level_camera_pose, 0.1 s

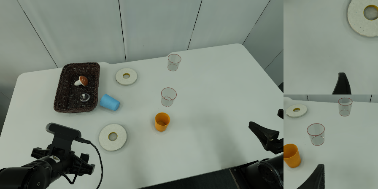R 347 409 194, -33 48 81, 93 2 37, 100. L -203 513 129, 2 89 45, 96 11 -25, 65. Camera 711, 0 83 56, 100 0 0
R587602298467548581593502537100 L449628282502589545596511475065

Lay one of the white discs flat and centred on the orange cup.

L455636288508594533591507459064
